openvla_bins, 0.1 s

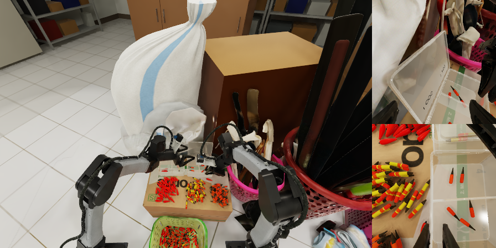R 105 235 816, -54 57 62, 5 -71 70, 17. L 17 152 860, 92 0 40, 36 46 -82, 85. Camera 800, -2 -70 -71

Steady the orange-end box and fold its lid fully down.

128 129 128 128 128 128 30 129 128 128 128 128 128 234
